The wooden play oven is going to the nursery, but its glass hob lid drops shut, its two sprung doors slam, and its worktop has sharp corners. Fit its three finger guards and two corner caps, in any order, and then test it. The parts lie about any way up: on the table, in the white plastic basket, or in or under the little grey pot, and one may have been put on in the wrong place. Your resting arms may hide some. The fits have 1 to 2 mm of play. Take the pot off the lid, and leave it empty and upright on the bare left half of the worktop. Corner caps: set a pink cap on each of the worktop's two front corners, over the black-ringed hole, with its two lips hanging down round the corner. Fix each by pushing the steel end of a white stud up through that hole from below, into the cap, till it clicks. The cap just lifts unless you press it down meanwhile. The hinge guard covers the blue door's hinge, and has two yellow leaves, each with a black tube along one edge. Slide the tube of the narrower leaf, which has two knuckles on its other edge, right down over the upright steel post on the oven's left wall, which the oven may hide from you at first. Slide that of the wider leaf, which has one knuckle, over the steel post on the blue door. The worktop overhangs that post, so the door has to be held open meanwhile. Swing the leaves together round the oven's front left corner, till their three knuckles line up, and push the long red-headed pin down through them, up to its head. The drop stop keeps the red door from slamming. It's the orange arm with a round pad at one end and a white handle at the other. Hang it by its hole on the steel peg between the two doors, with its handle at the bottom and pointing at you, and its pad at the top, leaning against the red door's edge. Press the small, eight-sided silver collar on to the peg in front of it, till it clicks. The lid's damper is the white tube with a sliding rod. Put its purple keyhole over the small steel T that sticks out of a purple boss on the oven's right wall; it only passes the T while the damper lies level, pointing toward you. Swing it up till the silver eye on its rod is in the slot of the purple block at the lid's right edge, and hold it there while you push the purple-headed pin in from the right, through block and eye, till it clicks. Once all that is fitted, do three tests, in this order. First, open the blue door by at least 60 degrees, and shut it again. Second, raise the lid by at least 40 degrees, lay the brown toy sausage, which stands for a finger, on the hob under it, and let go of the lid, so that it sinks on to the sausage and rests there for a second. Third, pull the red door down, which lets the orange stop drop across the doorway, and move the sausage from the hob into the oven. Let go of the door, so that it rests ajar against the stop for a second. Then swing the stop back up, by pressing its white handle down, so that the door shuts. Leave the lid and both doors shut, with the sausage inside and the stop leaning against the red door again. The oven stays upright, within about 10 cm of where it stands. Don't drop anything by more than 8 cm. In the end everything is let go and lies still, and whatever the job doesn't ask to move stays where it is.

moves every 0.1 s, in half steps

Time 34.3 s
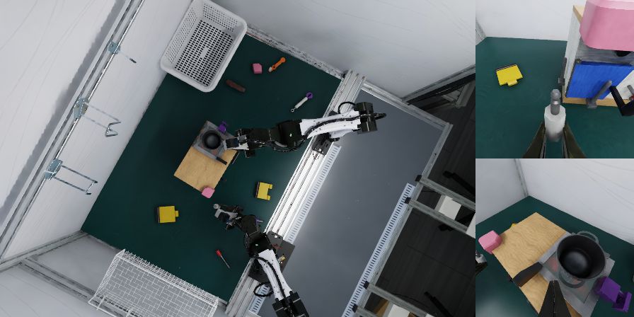C588 R487780269417551479477502597000 L478816216419538545548497588018

R438508351506432497500 L491436550536500543490
R447510348504430501500 L494438544533500540490
R452512348503432503500 L496442541533500538490
R461518359501438504500 L498454534527500532490
R470522370500444503500 L500466528522502527490
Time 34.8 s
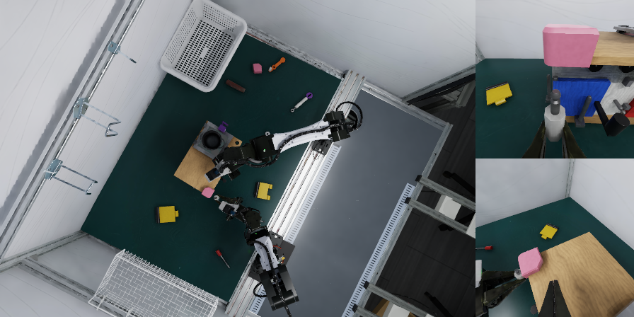C588 R474784242430552451443501582000 L477814225415519549550500587018

R481520404500458503500 L502478518516502518490
R487512429500470503500 L504490513510502513490
R498504459499482501500 L504490507509502508490
R502496475499488501500 L504490504509502506490
R505494483500492500500 L503486500510502504490
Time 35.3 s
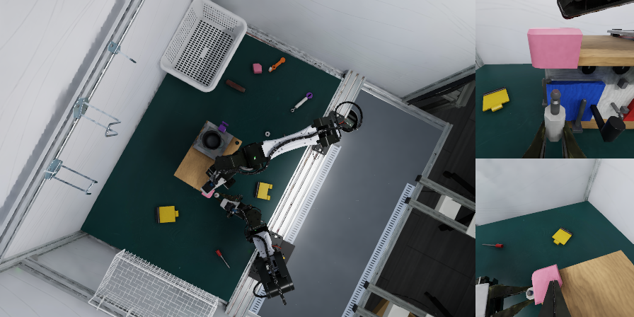C588 R471787233437552442432500574000 L477814227414515550550502586018

R504496484500492500500 L503488500510502504490
R503496486500494500500 L503490500509502503490
R504500487500494500500 L503492500509502503490
R504502487 L504496499506502503490
R503504491 L503498500
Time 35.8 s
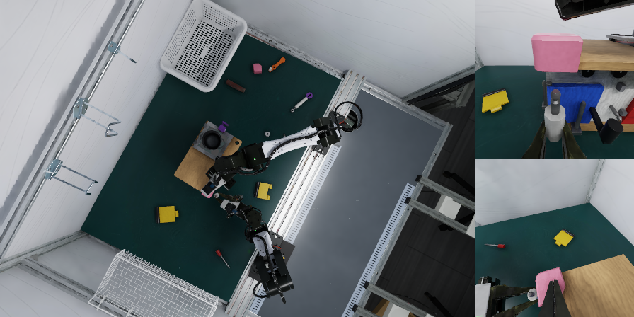C588 R471786232438551441431500572000 L477813227414513550551500586018

R501504496 L504496501
L503496503
hold
hold
hold
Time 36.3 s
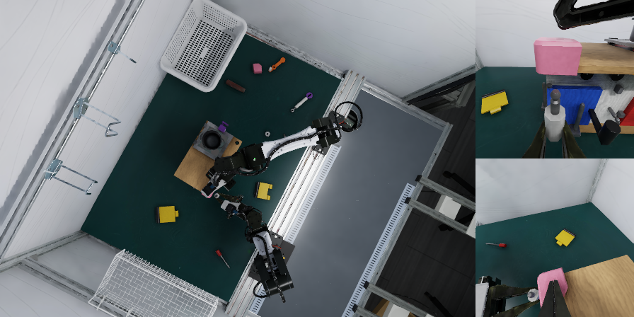C588 R471787231439552440430500572000 L477812227414511551551499586018

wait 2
R497504500 L489502512499502499490
R496508499499500504500 L481502520500504500490
R494512500 L475498526500506500490
R494512500 L476490524
R497520500 L478480520506502503490
R499522501 L478484517
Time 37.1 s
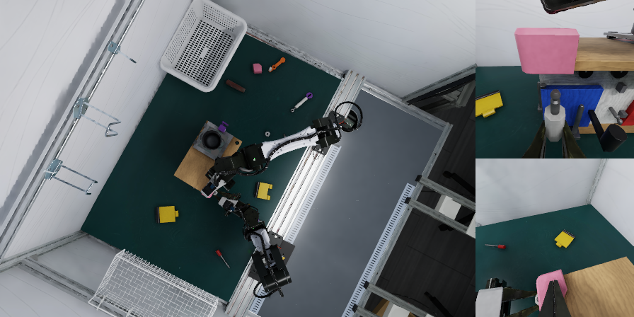C588 R471787231438550440430500572000 L475814230416513553553501585018

R500528503501500499500 L473486513
R500528503 L472486512
R500524503 L473484513506498503490
R500528503500500497500 L473484513506496503490
R503528503 L478484512506496503490
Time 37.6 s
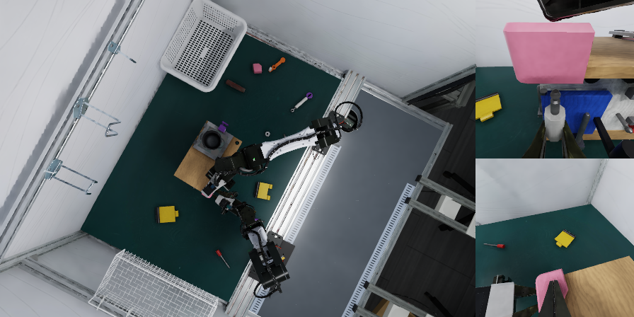C588 R471788231438550440430499571000 L472815231416513552553501585018

R501528504 L482482507506498503490
R503528506503502494500 L486482506506498503490
R503528506503502494500 L489482506
R503528506501502493500 L489482506506498503490
R503528506501502493500 L489482506506498503490
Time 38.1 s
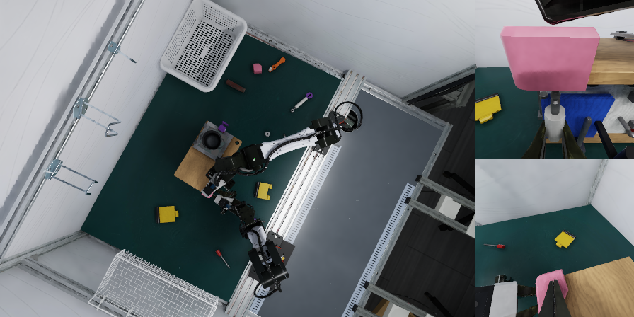C588 R471788231438549439430499571000 L471814232415513552552501585018

R504528504501502493500 L490486504
R504528504501502493500 L493492502
R506528506503502491500 L497496500
R507528507504502490500
R507528507504502490500
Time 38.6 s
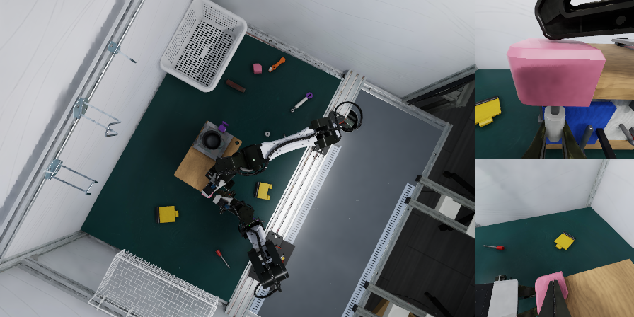C588 R470788230437547439430498571000 L470812232415511551552500586018

R507526507504502490500
R507526507504502490500
R507522504503500491500
R507522504503500491500
R507522504503500491500
R509522503503500491500
R509522503503500491500
R509522503503500491500
R509522503503500491500
R509522503503500491500
R509522503503500491500
R509522503503500491500
R509522503503500491500 L500498500496500499490
R507524504503500491500 L500498500494500497490
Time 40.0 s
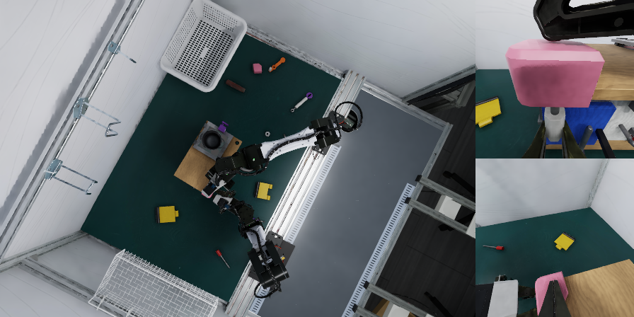C588 R470788230437547438430498571000 L470812232415511551552500586018

R507524504503500491500 L500492500
R509524503503500491500 L501486499
R507524501503500491500 L501486499500500500490
R509524503504500490500 L501486499
R507524504504500490500 L501482499
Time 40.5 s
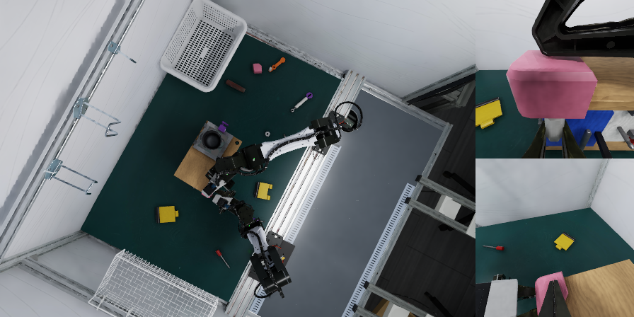C588 R470788230437547438430498571000 L470811232415512551552501586018

R507524504504500490500 L501482499
R509524503504500490500 L500484500
R509524503504500490500 L500488503
R509524503504500490500 L500490503
R507524504504500490500 L501492501
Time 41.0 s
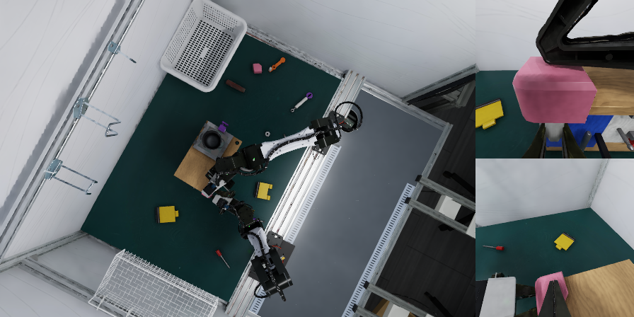C588 R470788230437547438430498571000 L470809232415512551551501586018

R507524504504500490500 L501492501
R507524504504500490500 L501492501
R507524504504500490500 L501494501
R509524503504500490500
R509524503504500490500
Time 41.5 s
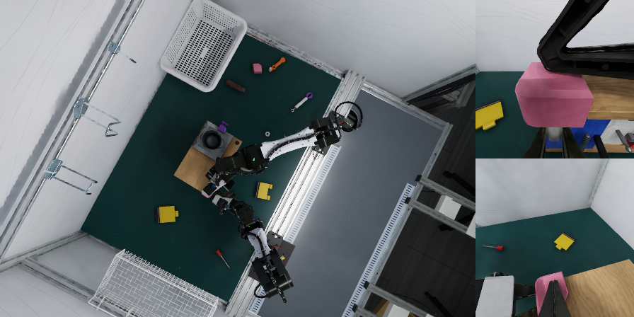C588 R470788230437547438430498571000 L470808232415512551551500586018

R509524503504500490500
R507524504504500490500
R507524504504500490500
R507524504504500490500
R509524503504500490500 L503498500497500497490
R509524503504500490500 L503492500
R507524504504500490500 L501486499
R507524504504500490500 L499482499
